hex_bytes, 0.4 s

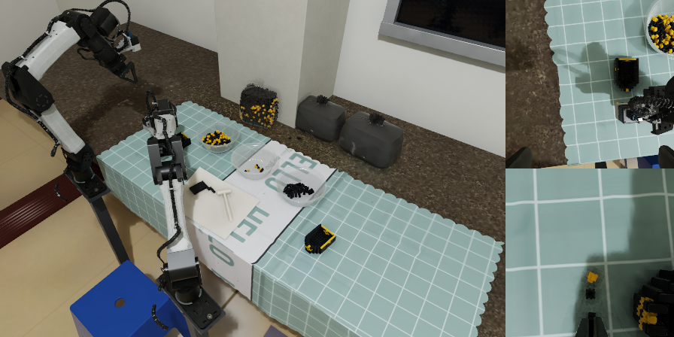R -360 887 1046, -37 86 35, 68 -1 74, 4. L -443 611 1126, 33 89 31, 71 -2 -70, 94. Camera 921, 0 69 73, 100 0 0

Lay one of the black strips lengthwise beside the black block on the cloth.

7A580885A7F37C783AFFF800800800800800800000
